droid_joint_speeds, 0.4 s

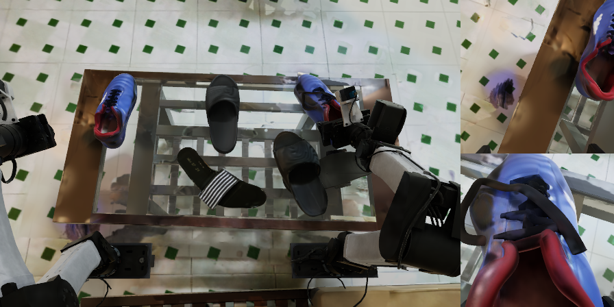R joints -15 89 35 5 -23 -25, 362 -307 46, 68 22 -70, 31 -95 0, 87. L joints 26 67 70 -67 2 5, 242 389 218, 41 15 -90, 34 -94 0, 67. Camera -7 -10 850, 32 -1 -95, 0 -100 1

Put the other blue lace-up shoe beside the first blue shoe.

[0.01, 0.00, 0.00, 0.01, 0.01, 0.00, 0.26, 0.00, 0.00, 0.00, 0.00, 0.00, 0.00, 0.28]
